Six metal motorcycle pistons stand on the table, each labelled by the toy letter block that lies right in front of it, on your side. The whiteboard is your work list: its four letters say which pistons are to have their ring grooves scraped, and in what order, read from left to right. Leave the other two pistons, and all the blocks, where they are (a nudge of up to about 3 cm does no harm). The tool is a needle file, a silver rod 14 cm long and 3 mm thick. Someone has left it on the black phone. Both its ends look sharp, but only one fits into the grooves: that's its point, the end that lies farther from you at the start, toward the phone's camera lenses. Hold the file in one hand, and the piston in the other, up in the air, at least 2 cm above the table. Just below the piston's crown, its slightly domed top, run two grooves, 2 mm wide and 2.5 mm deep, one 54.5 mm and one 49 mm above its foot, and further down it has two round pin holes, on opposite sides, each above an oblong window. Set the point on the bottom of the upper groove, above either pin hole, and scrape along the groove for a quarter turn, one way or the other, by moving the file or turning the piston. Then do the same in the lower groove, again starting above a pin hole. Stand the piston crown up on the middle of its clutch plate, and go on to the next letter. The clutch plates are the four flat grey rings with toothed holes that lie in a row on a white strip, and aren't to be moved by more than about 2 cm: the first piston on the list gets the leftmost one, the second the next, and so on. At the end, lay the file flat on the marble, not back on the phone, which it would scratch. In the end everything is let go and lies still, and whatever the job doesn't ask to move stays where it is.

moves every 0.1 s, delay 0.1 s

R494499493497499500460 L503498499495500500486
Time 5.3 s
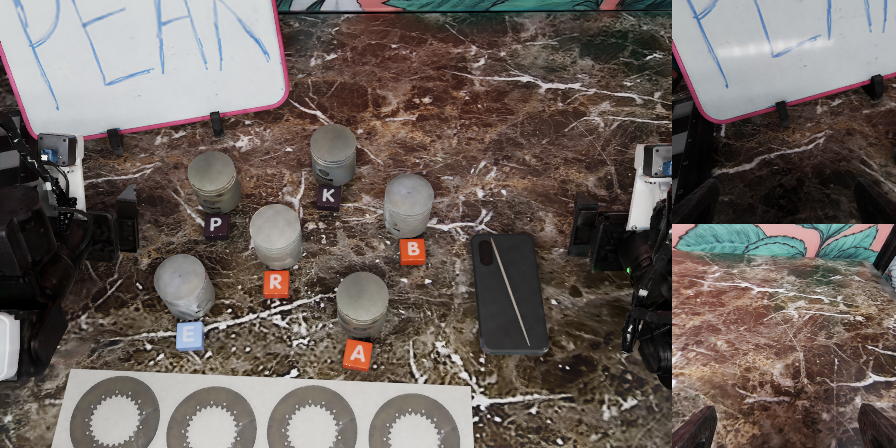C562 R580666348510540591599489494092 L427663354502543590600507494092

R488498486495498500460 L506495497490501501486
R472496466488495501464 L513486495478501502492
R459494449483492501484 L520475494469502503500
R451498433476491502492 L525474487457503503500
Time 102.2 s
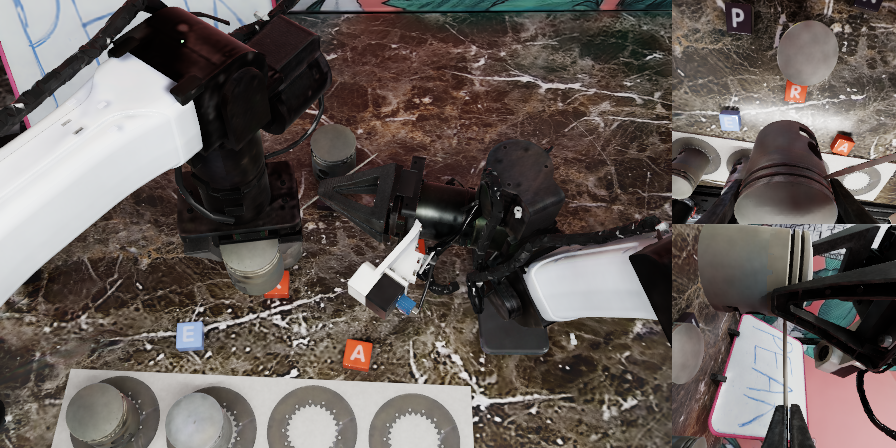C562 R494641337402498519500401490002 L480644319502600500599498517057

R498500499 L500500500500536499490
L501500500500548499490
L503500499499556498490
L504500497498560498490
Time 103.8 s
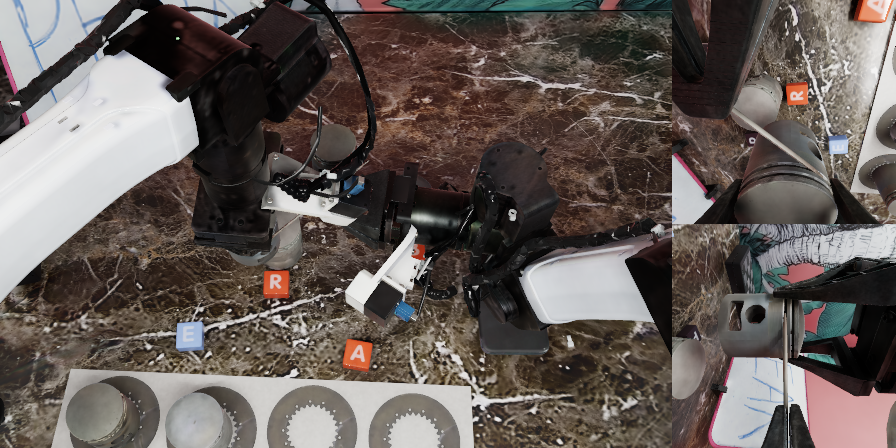C562 R492642335401498515500400491002 L477644325498600506494506400057

R504499507500503500498 L502501474488506498490
R504499507500503500498 L502501474488505498490
R504499507500503500498 L502501474488503498490
R504499507500503500498 L502501474488502498490
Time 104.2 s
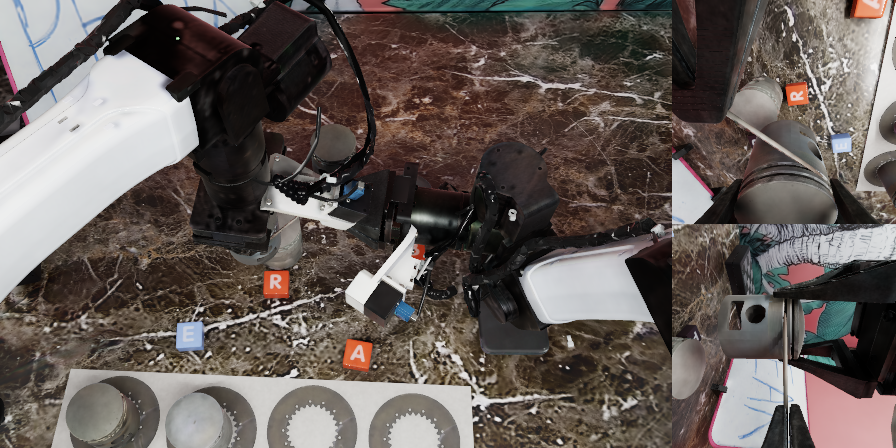C562 R492642335401498515500400491002 L477644325498600505491505401057

R504499507500504500498 L502501475488502498490
R504499508500504500498 L501501477489502498490
R504499509501505500498 L501500479490501498490
R504499510501505500498 L501500481491501499490
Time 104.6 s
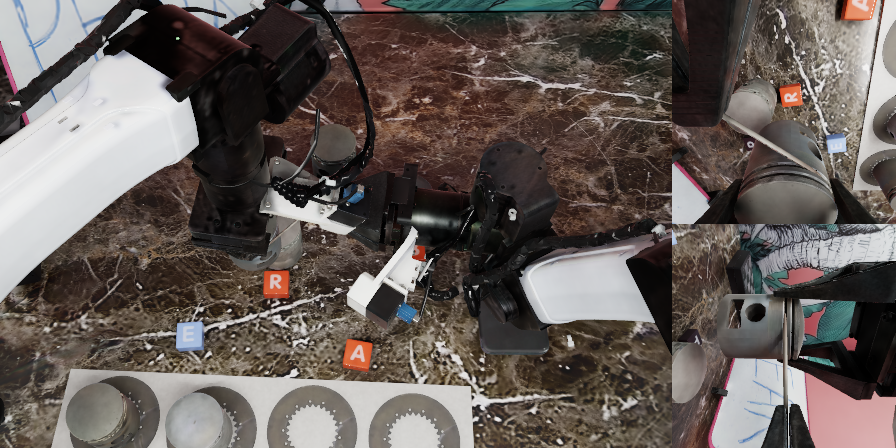C562 R492642334401498513501400491002 L477644324499600503490503401057

R504499510501506500498 L501500482492501499490
R504499511501506500498 L501500482492501499490
R504499511500506500498 L501500482492501499490
R505499511500506500498 L501500484492501499490
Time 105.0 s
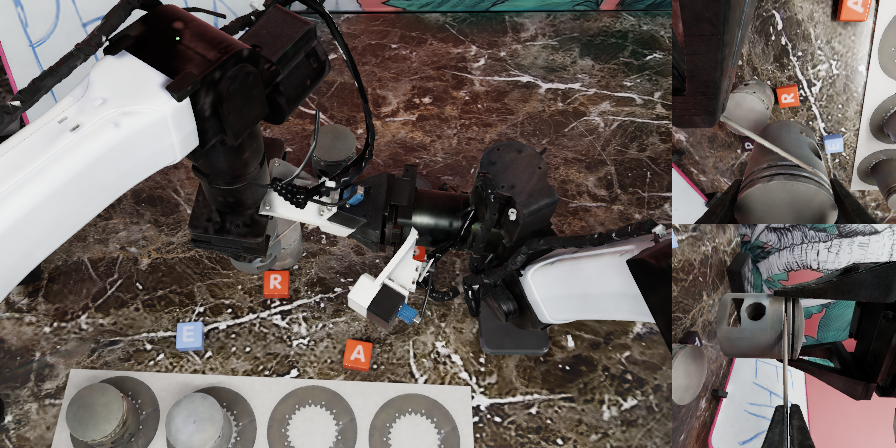C562 R492642333401498512501400491002 L477644323499600502490502400057

R505499512501506500498 L501500484493501499490
R504499512501507500498 L501500485493501499490
R505500513501507500498 L501500486494501499490
R505500513501507500498 L501500486494501499490
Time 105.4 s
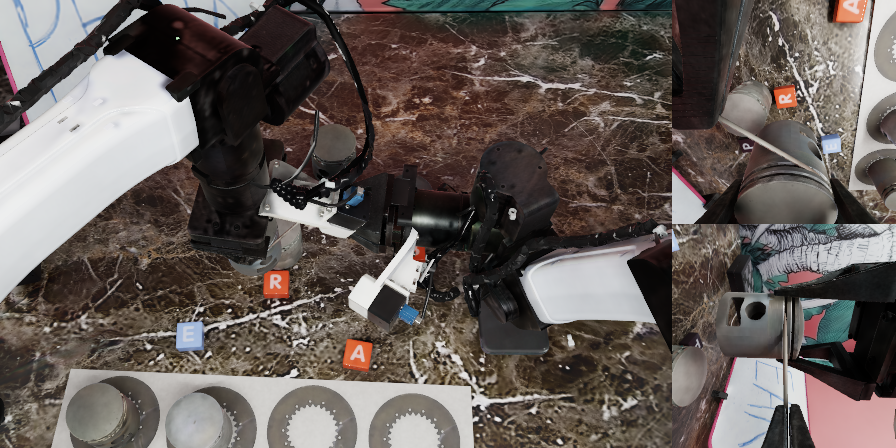C562 R492642333401499511500400491002 L478644323499600501490501400057

R505499513501507500498 L501500486494501499490
R504499513501507500498 L501500486494501499490
R505499513501507500498 L501500486494501499490
R505499513501507500498 L501500486494501499490
R504499513501507500498 L500500486494501499490
R504499513501507500498 L501500486494501499490
R505499513501507500498 L501500486494501499490
R505499513501507500498 L501500486494501499490
R512499519501509500498 L501500486494501499490
R519499526501512500498 L500500486494501499490
R518499525501511500498 L501500486494501499490
R517499525501511500498 L500500486494501500490
R515500523500511500498 L498500485494485500490
R513500523500511501498 L497500485493469501490
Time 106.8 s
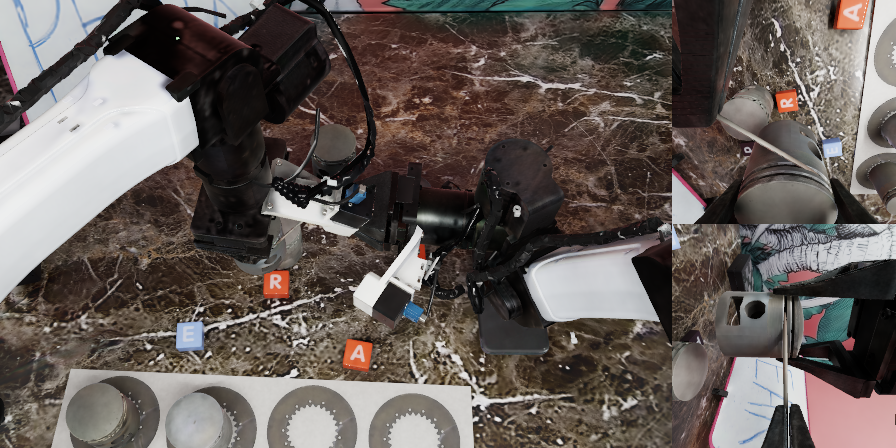C562 R493642334401498511501400491002 L479644323501600501492501400057

R513500523500511501498 L497500485493445500490
R512500521500511500498 L497500485494427499490
R510500519500510500498 L499500490496415499490
L497500505502407502490
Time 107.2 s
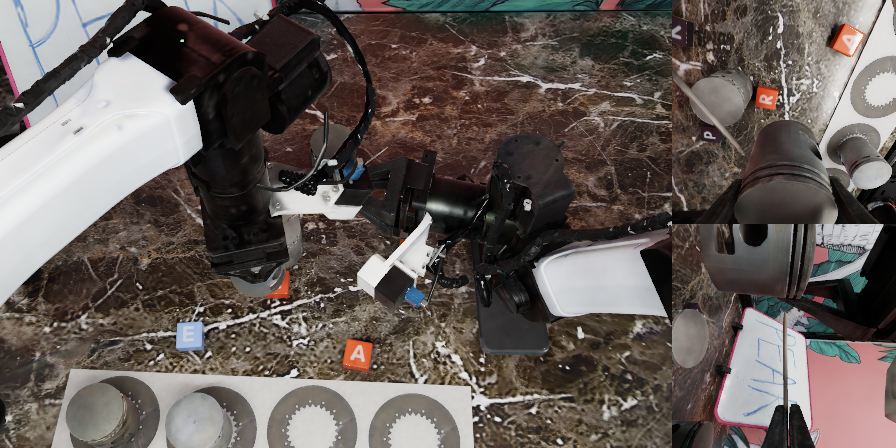C562 R499643344404500529498400493002 L481644314505599489543488411057

R492496488502493501498 L491501518506402506490
R490496484502491502498 L489501523508400508490
R489496483502491502498 L489501525509408509490
R490496484502491501498 L488501525509417509490
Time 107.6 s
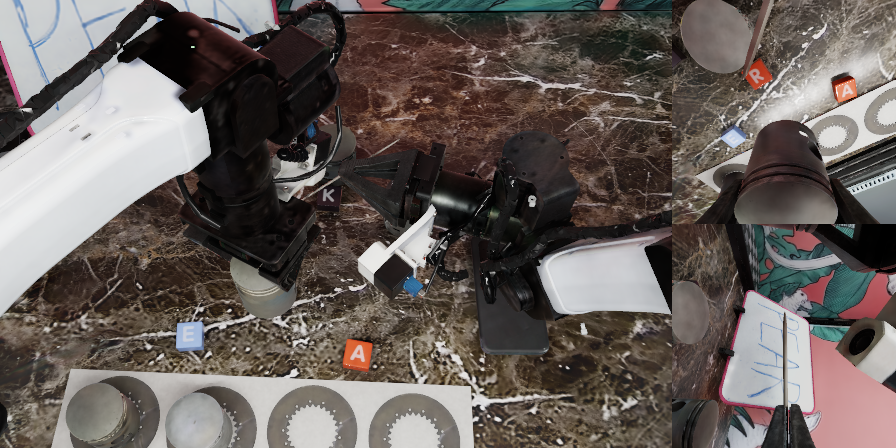C562 R499642343404499528498400492002 L483643312508599489596490473057

R492498487501493501498 L487501526510441508490
R493499489500494501498 L487501526511462507490
R494499491500495501498 L487501526512478506490
R496499492500495500498 L487501527512486506490
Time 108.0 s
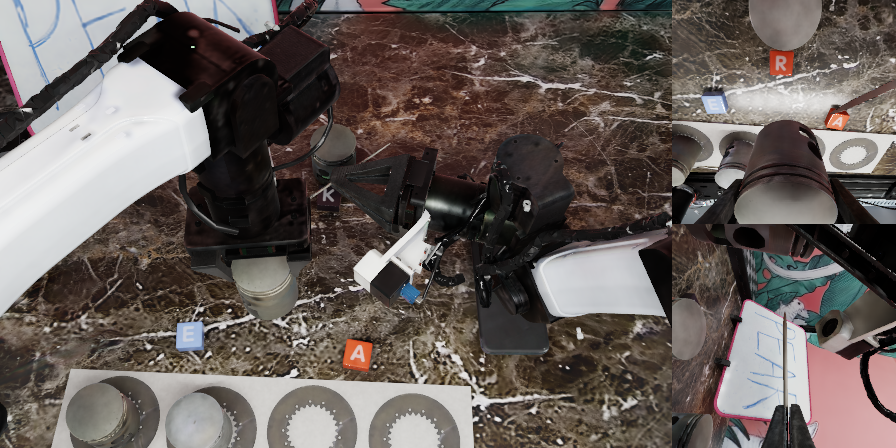C562 R497642341403499525499400491002 L483643312508599490599494515057

R497500494500496500498 L487501527512490506490
R498499494500496500498 L487501527512492506490
R498500495500497500498 L487501526512493506490
R498500495500497500498 L488501522511496506490
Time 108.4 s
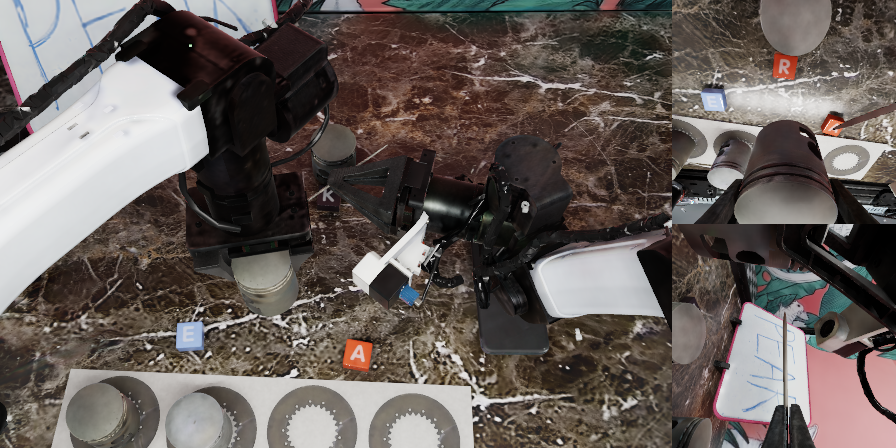C562 R496642341403499524499400491002 L483644315508599493597494522057

R498500496 L490501517509498506490
R498500496 L492501510506500505490
R499500498 L493500506504501504490
L495500502502501503490
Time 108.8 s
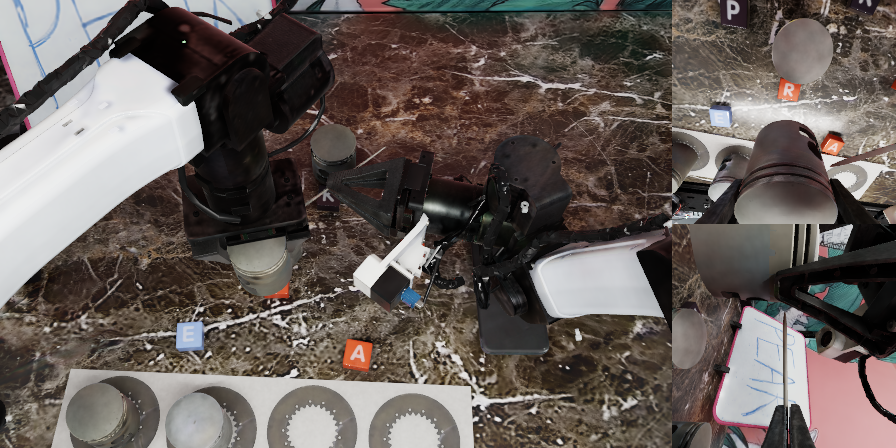C562 R496642339403499522499400491002 L481644319505600500597495524057

L496500500
L498500499
L499500498
L499501498
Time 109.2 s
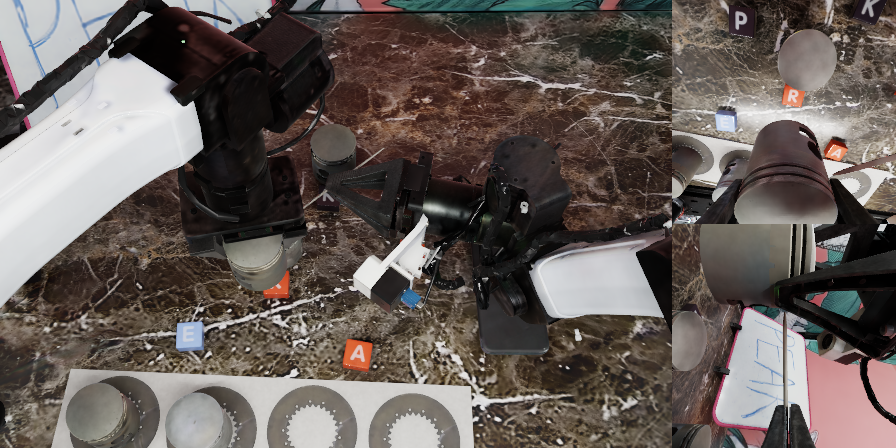C562 R496642339402499522499400491002 L480644320503600502597497524057

L500501498
L500501498
L500501498
L500501498
L500501498
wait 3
R498499498499499501498 L501500498499504500490
R496500496498498501498 L501500498499508500490
R494499494498498501498 L502500498499507500490
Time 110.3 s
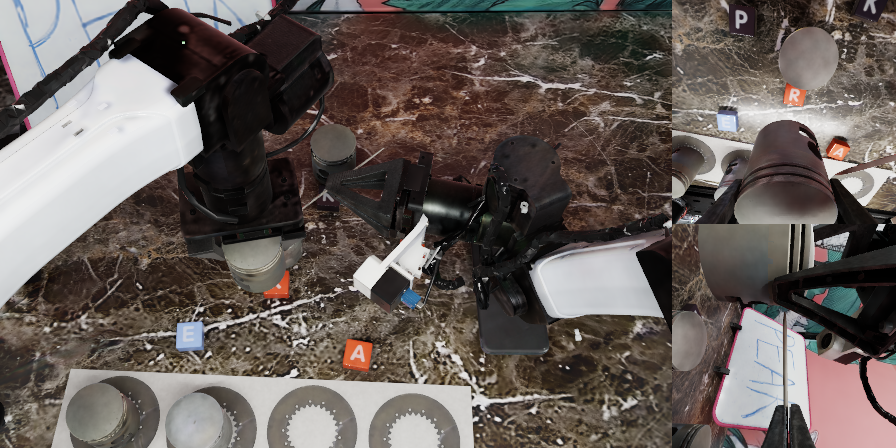C562 R496642339402499522500400491002 L480644320503600501598497521057

R492499493498497501498 L502500499500505499490
R494499494496498501498 L502500499500503499490
R496499497494499502498 L502500500
R498499498494499502498 L503499501
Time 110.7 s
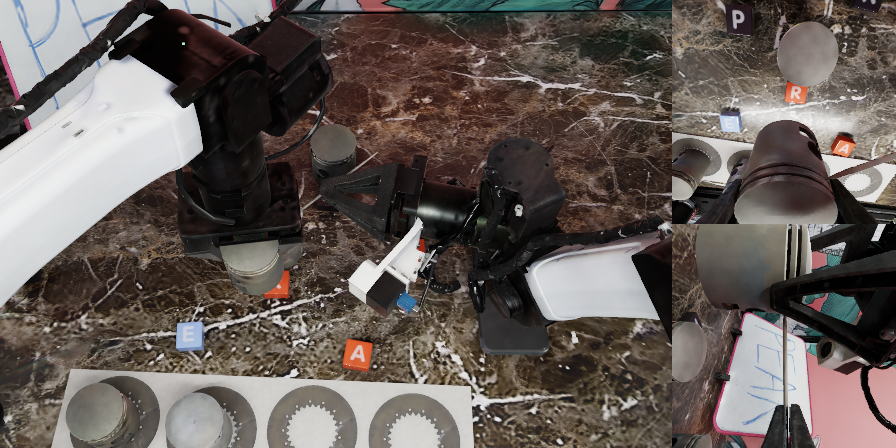C562 R494642338402498520500400493002 L480644319502600500599498517057

R499499499495499501498 L503499501
R499498499502499500498 L503499501
R499498499509499499498 L503499501
R499498499509499499498 L503499501
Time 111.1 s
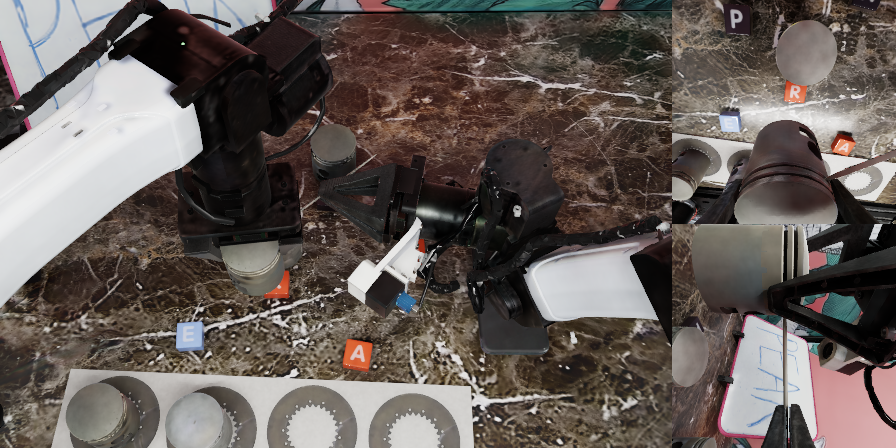C562 R494642338402499520500400494002 L480644319503600500599497516057

R499498499507499499498 L502499501
R500500500501500500498 L502499502
R501500501497500501498 L502499502
R501501501496500501498 L502499502
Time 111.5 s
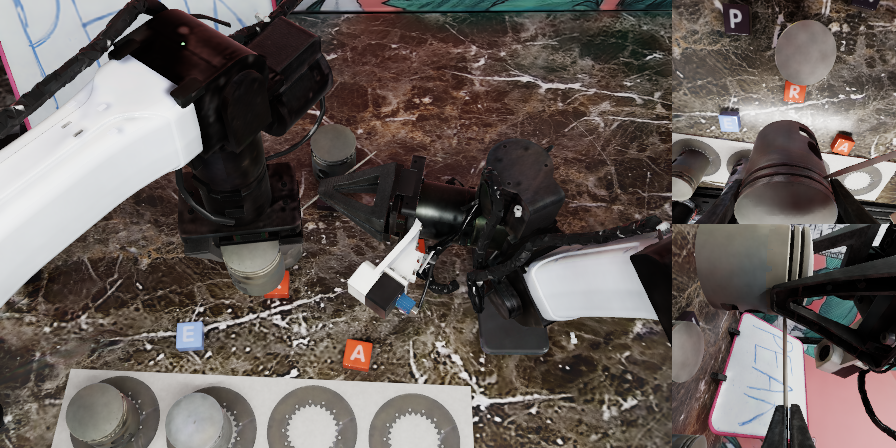C562 R494641338402498520500401490002 L480644319503600500599497516057

R501501501496500500498
hold
hold
hold
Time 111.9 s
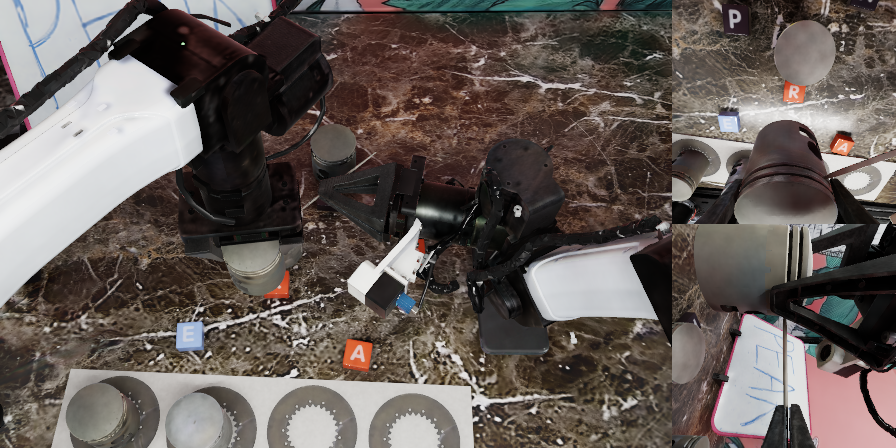C562 R494642338402498520500400491002 L480644319503600500599497516057

hold
hold
hold
hold
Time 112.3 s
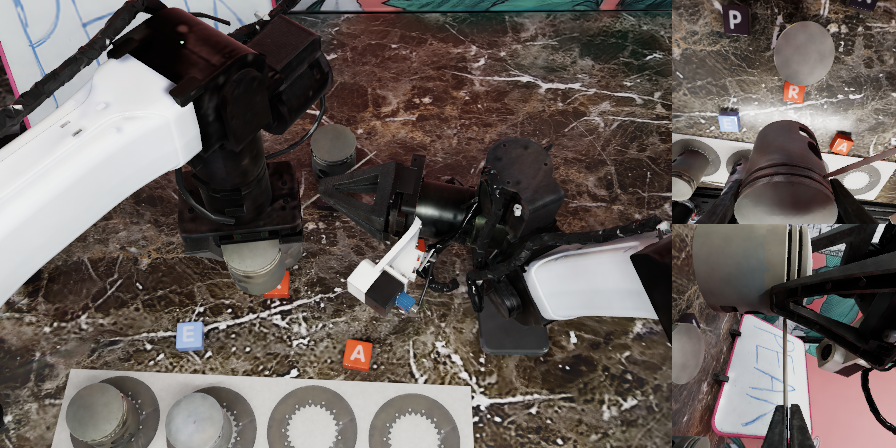C562 R494642338402498520500400493002 L480644319503600500599497516057

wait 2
R499501498
R498500497
R499500497 L500501500500511500490
R499501498 L500501500500521500490
R499501498 L500501500500538500490
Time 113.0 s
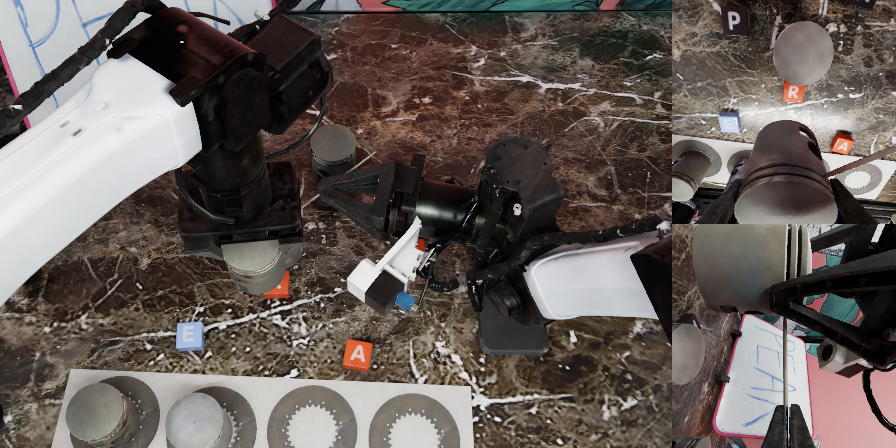C562 R494642338402498520500400493002 L480644319503600500599497510057

R499500498 L500501500500550500490
R499500498 L500501500500559500490
L500501499500563500490
L501501499500565500490
